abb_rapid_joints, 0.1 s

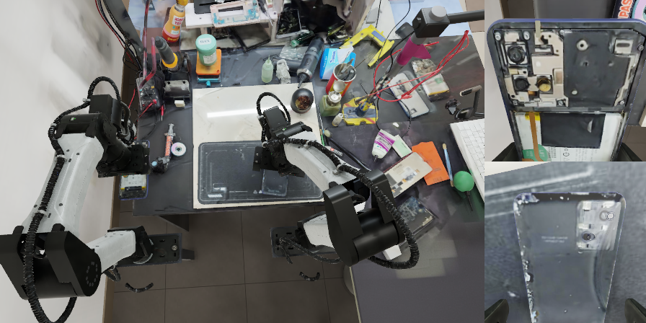R joints 19 81 41 -47 0 30, 209 -158 38, 6 1 -100, -19 -98 -2, 94. L joints 0 75 57 -73 0 -1, 197 229 125, -2 0 -100, 1 -100 0, 74. Camera -44 -47 864, 32 -1 -95, -6 -100 -1
T_ROB_R: MoveAbsJ [19.2,81.3,41.3,-46.6,0.5,30.4], vmax, fine, tool0;
T_ROB_R: g_MoveTo 94.0;
T_ROB_L: MoveAbsJ [-0.3,74.5,56.8,-73.2,0.0,-0.8], vmax, fine, tool0;
T_ROB_L: g_MoveTo 74.4;

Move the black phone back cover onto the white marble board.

T_ROB_R: MoveAbsJ [19.2,81.8,41.5,-47.3,0.1,30.7], vmax, fine, tool0;
T_ROB_L: MoveAbsJ [0.0,73.5,57.4,-74.2,0.3,0.0], vmax, fine, tool0;
T_ROB_L: g_MoveTo 56.3;
